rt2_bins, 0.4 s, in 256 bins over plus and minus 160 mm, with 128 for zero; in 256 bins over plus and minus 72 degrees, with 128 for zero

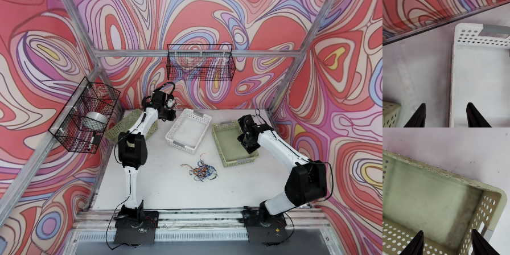R 337 -263 140, 34 -20 -92, -84 -51 -20, 56. L 550 168 151, 53 -29 -80, -38 -92 8, 46. Camera -130 50 879, 63 -1 -78, -1 -100 0

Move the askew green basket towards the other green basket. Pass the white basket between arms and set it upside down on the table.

0 112 136 128 137 146 112 102 130 127 128 128 129 128 126
